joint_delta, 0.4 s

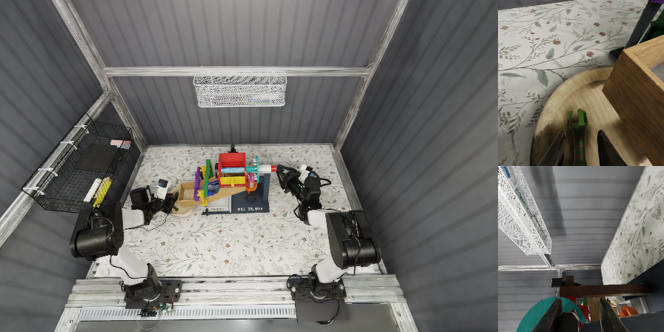R joints 4 90 32 57 -26 90, 418 -189 196, 85 53 -4, -4 0 -100, 36. L joints 14 100 32 26 32 22, 388 310 35, 75 -37 -55, -42 -91 4, 29. Camera -119 -55 894, 63 0 -78, -1 -100 -1

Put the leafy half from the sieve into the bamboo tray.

R502497498524504503501 L500490504526499500501
